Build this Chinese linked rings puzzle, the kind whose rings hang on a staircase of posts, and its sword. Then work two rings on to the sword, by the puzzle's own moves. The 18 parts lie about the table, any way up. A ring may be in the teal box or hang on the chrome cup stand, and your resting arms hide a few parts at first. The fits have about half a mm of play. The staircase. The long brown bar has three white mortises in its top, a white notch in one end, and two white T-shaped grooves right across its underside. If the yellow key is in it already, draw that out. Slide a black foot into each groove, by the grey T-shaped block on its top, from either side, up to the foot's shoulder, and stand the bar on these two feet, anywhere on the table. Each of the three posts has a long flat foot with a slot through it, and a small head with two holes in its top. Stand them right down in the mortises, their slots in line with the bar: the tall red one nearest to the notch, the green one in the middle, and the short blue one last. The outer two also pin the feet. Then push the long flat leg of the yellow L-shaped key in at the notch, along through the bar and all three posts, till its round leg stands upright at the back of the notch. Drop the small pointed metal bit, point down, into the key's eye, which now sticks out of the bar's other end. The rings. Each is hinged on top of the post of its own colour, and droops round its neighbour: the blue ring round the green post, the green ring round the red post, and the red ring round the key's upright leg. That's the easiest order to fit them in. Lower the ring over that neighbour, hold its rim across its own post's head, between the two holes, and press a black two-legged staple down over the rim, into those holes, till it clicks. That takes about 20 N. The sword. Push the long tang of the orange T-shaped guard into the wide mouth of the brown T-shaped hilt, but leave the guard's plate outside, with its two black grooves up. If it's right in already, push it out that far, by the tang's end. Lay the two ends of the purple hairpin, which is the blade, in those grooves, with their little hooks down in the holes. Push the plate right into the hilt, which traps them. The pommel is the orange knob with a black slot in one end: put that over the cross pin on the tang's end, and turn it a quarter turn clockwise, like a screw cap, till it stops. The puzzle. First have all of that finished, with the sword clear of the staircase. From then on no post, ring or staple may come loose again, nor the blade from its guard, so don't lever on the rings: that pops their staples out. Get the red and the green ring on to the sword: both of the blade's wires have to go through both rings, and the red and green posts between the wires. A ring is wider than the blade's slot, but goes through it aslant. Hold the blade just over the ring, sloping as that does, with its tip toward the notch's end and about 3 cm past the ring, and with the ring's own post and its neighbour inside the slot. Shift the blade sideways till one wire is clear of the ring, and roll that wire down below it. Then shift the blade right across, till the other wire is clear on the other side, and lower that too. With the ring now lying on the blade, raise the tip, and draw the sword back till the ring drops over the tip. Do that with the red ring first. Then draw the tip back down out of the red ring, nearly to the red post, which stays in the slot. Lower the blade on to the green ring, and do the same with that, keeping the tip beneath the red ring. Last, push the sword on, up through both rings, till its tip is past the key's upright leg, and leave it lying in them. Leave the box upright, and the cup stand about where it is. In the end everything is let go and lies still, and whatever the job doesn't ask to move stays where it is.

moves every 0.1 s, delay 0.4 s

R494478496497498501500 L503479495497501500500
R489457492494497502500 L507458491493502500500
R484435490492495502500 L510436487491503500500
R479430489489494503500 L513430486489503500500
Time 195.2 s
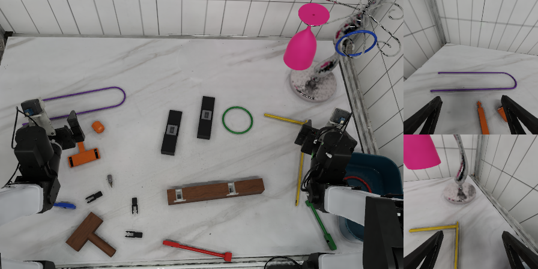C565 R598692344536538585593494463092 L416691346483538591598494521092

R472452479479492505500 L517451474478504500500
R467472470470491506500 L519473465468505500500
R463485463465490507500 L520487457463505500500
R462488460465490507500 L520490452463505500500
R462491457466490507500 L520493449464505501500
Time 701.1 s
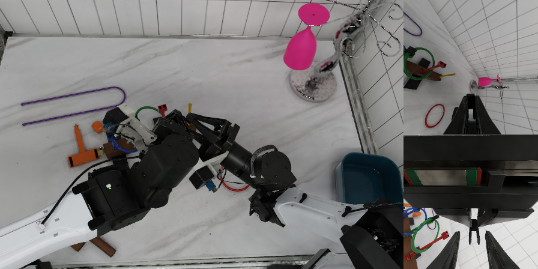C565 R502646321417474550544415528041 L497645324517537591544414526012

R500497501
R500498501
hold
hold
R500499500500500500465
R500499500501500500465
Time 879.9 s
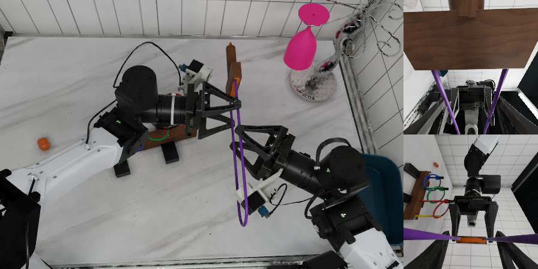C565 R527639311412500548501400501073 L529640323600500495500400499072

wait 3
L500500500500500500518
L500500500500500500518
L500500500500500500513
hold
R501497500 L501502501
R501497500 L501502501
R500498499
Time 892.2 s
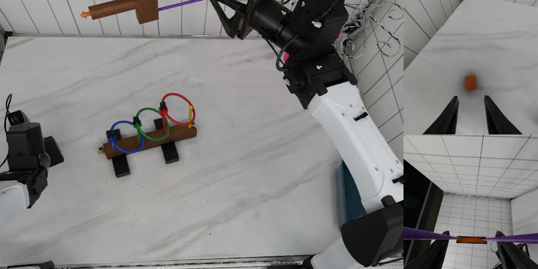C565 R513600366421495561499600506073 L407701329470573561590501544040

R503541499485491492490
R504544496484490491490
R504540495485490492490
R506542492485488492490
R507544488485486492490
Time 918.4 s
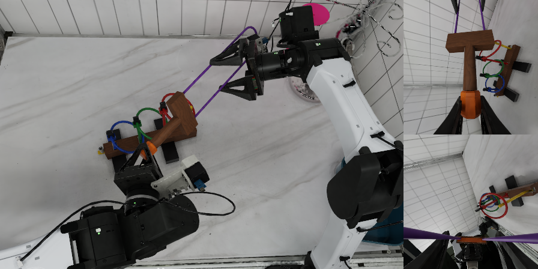C565 R519648351409542503538586467072 L483645308494531595531591472027

R506502508502502500490 L497502499499500503500
R504501506 L497502499499500503500
R504501506 L497501499
R504501505 L498496493
R504501504 L499491488
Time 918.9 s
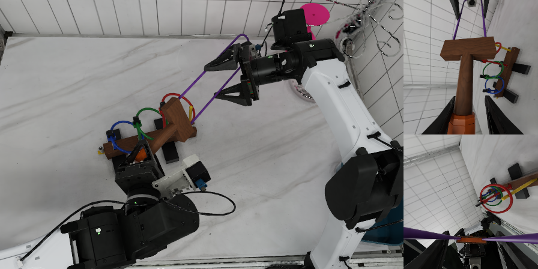C565 R516648347408540497538585463073 L484644308495531595532591472042

R503502503 L500487483
R500502501 L499486481
R498502499 L496485479501497500500
R497502499 L494482477502496500500
R498502499 L494488489503493505500
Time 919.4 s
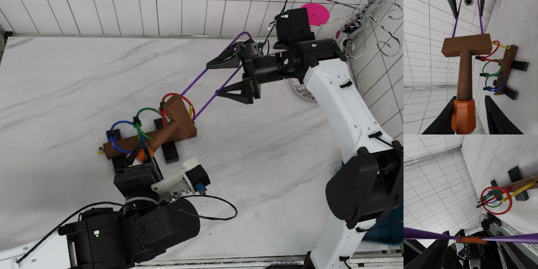C565 R517648349408539499537585463073 L484643306496533594529591469042

R499502499 L493496502504490511500
R502502494496506496490 L494506516504488517505
R505503487492512493490 L495510524504487520505
R508501481490517490490 L496509529505487520500
R509489479492520488490 L498507529505488520500
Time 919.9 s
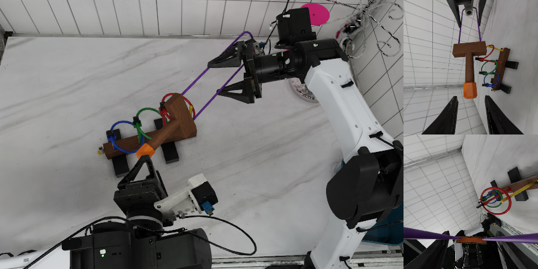C565 R518647349408539499537585463073 L486637298497535594527590467042

R509481481494521488490 L498501520505492514500
R511484483494522488490 L497497511505496508500
R512492484491523487490 L496493504505499503500
R512496484489524487490 L497493502505499501500
R510496490493518490490 L497493502505499501500
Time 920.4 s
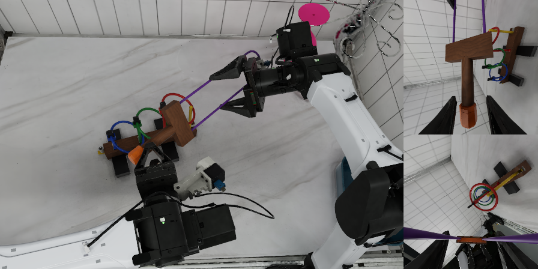C565 R520651343412548505538575446073 L487644307475533591509595469046

R512497490493518490490 L497493502505499501500
R513498491493517490490 L498494502504499500500
R512499488493517490490 L499496502
R510496490496513492490 L499498501
R510495491498512493490
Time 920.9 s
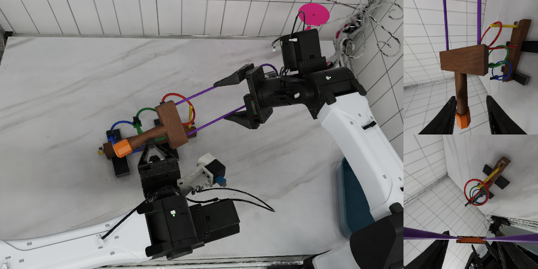C565 R522649336421560516535564431073 L486644308472530591505595470046

R511495493498511493490
R511495492498512493490
R511495490498512493490
R510493491499512493490
R509493493500509494490
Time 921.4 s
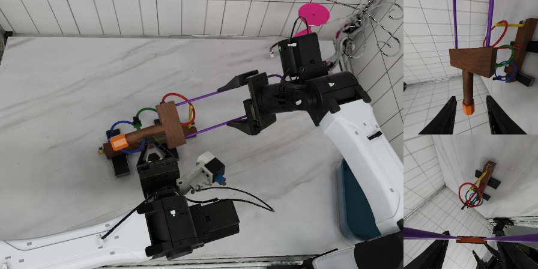C565 R523649333429568520530554421073 L486642308471527592505596473046

R508494496502507495490
R508494499503505496490
R507492500504504497490
R506492500504504497490
R506492500504504497490
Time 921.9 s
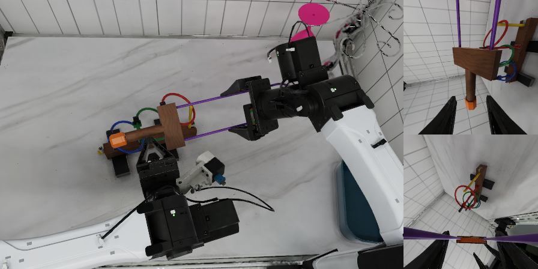C565 R524650330435573521526547416073 L486642308471527592505596473046

R505492500504503498490
R503494500503502499490
R501497501
hold
hold
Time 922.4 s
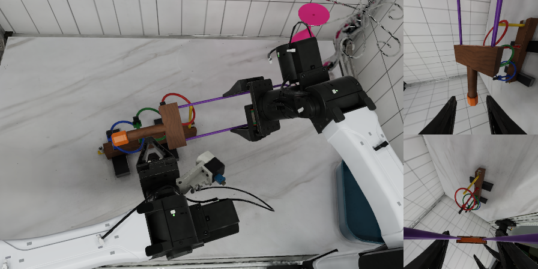C565 R526649330437574524524548415073 L486642308471527592505596473046

hold
hold
hold
hold
hold
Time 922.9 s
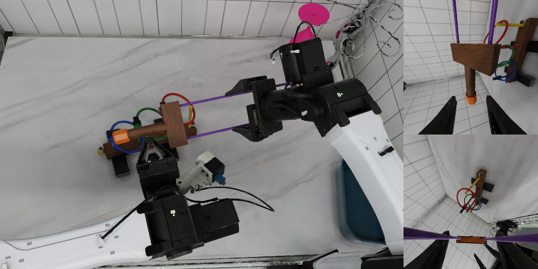C565 R526648329438574526523549416073 L486642308471527592505596473046

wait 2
L497503510
L495505517
L494506519500501499500
L496503516500503498500
L500500513501504497500
L502500512501503497500
L504501509501503498500
L503501508500502498500
L501501507500502498500
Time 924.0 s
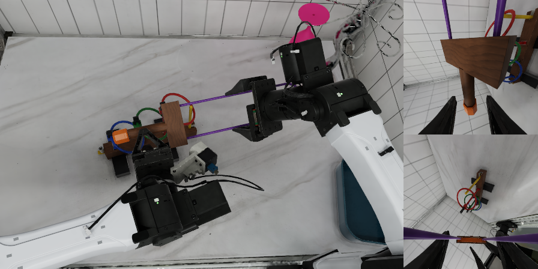C565 R526648329438574526523549416073 L482644314469527591503596472046

L499501507500502497500
L499502507501502497500
L500500506501502497500
L501499504501502497500
L501498501501502497500
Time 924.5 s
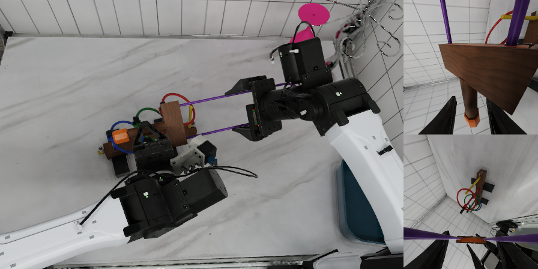C565 R526648330438574526523549416073 L482645318470527591503596472046

L500498499501501497500
L500498499501501497500
L500498499501501497500
L500499499501501497500
hold
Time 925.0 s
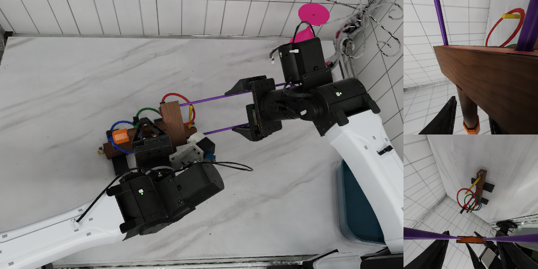C565 R526648330438574526523549416073 L482646320470527592502596472046

hold
hold
hold
L500501499499500501462
L500501499499500501462
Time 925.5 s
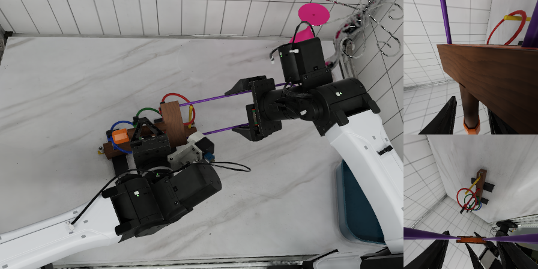C565 R526648330438574526523549416073 L482645320472527592505596473047

L500500499499500501480
L499500500500500501490
L499500500499500501490
L500500500500500501490
hold
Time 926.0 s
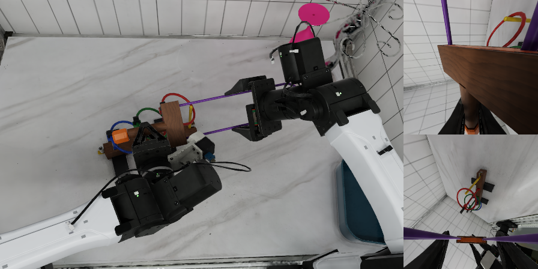C565 R526648330438574526523549416073 L482645320472527592505596473019

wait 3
R501499500500500500518
R501500500500500500518
R501500500500500500514
R503505499 L501498501
R503505499 L501498501
R503505499 L501498501
R503505499 L501498501
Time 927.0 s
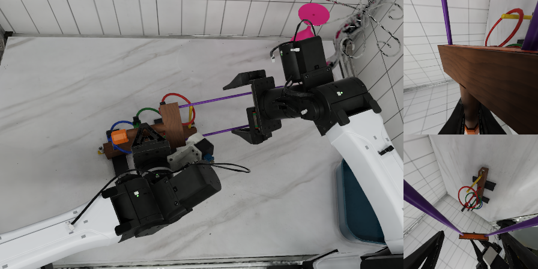C565 R525647330437573526523550417089 L482646320472528592503596472020

R503505499 L501498501
R509497495 L501498501
R516489492 L501498501
R522480488
R524472486
R516477485
R508487485
R503496487498498499500
R502498491
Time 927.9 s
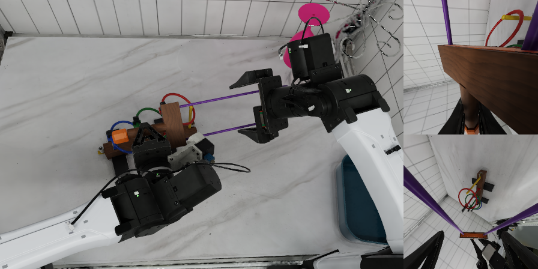C565 R530644330438573527522549416089 L482646320472527592503596472020

R502497493
R501497494
R501496495
R501496497
R500496498
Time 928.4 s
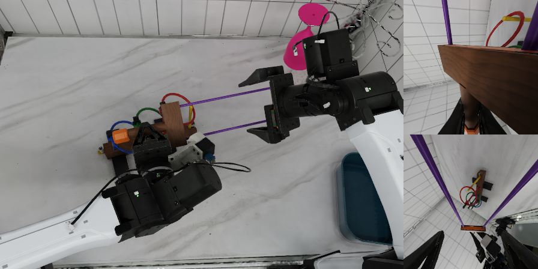C565 R532640328438574526523549416089 L482646320472527592504596473020

R500498499
hold
hold
hold
hold
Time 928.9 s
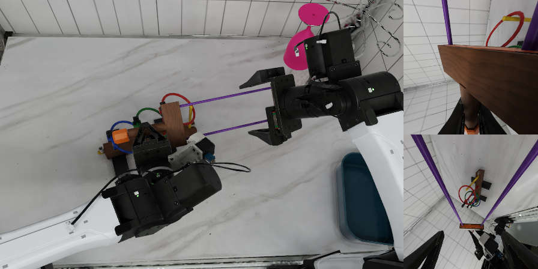C565 R533640326438574526524549416089 L482646320472527592504596473020

R499499500501500500500 L488491502497499504490
R499498500 L476482504494499507490
R499497500502500500500 L470476504492499509490
R500497501 L466467504491499510490
R500498501 L466464503490501511490
R500499502 L469470502489502511490
R500499502 L468474502487502513490
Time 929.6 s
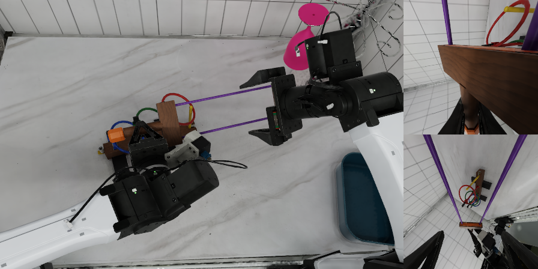C565 R533639326438574526524549416089 L478645321468528591500596471020

R500499502 L468474502486503514490
R500499502 L470476502487503513490
R500499502 L468474501487503513490
L469474500487503513490
L471475500487504512490
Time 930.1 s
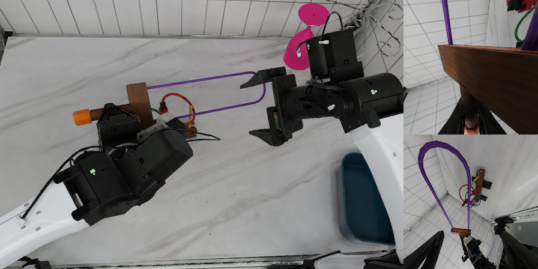C565 R533639326437573526524550417089 L465633324461531587492592463020

L481483498489504509490
L485487498490505508490
L487489498491505507490
L486488499491504506490
L488488499493504504490
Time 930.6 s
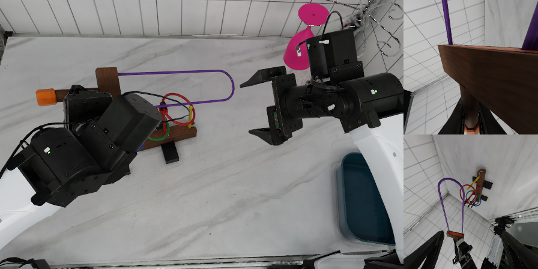C565 R533638326437573527523551417089 L453623326454535581481586452020

L491489498494504503490
L493492499494504503490
L494492498494504503490
L494491499494504502490
L494492499495504502490
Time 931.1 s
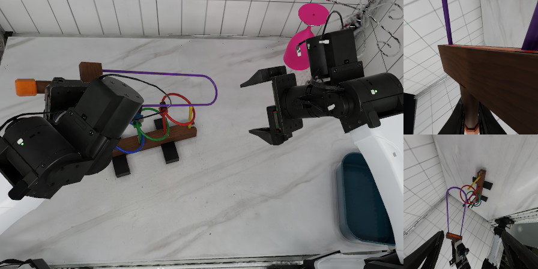C565 R533639326438573527523551417089 L447619326451537579475581447020

L496494499495504501490
L499497499495504501490
L501497498496504500490
L502498499496504499490
L502499499496504499490
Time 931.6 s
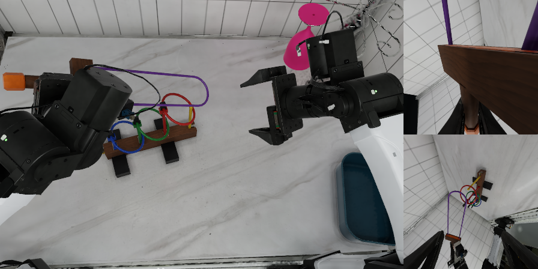C565 R533639326438573527523551417089 L444617327449537578472578444020

L502499499497504499490
L502499500497503499490
L502501500
hold
hold
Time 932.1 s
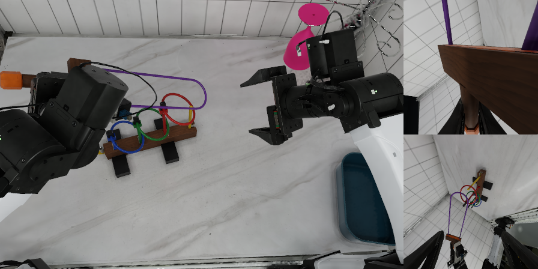C565 R533638326438573527523551417089 L443616326450538578471577443020

hold
hold
hold
hold
L499506500501500500490
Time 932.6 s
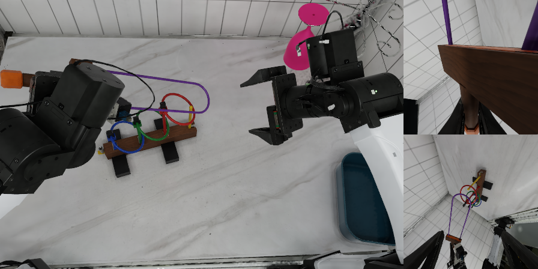C565 R533638326438573527523551417089 L444616326452541578470576442020

L499511500
L498515499503500499490
L497514499504500498490
L496510498506500496490
L497508499507500495490
L498509500507501495490
L498510500506501496490
L498510500506501496490
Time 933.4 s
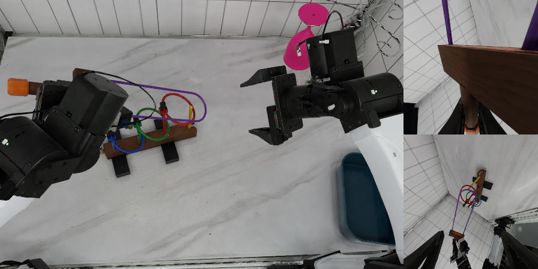C565 R533638326438573527523551417089 L443622326452541577468574441020

L499510501506501495490
L500505501506501495490
L500504501506501495490
L501504501506501496490
L500506500505501496490
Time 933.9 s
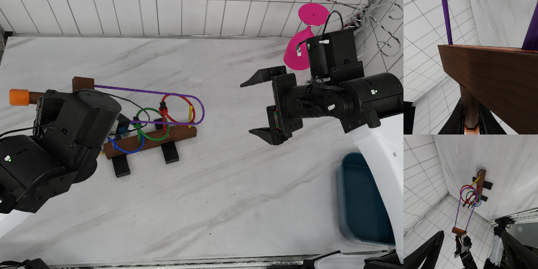C565 R533638326438573527523551417089 L442628325453539579469576443020

L500506500504501496490
L500505500505501496490
L500505500505501496490
L500504500505501496490
L500500501504500496490
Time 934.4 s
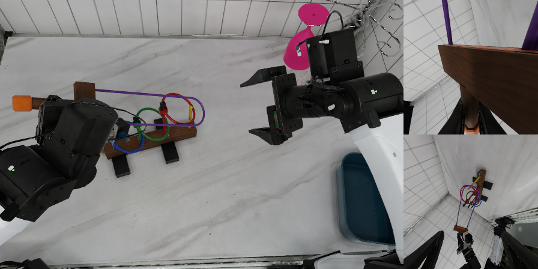C565 R533638326438573527523551417089 L441632325454538580470578446020

L500498501504500497490
L501497501504500497490
L501497500503500497490
L500498500503500497490
L500498500503500497490
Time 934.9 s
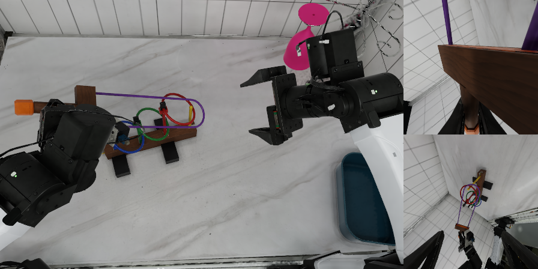C565 R533638326438573527523551417089 L441635325455537581471579447020

L500498500503500498490
hold
hold
hold
hold
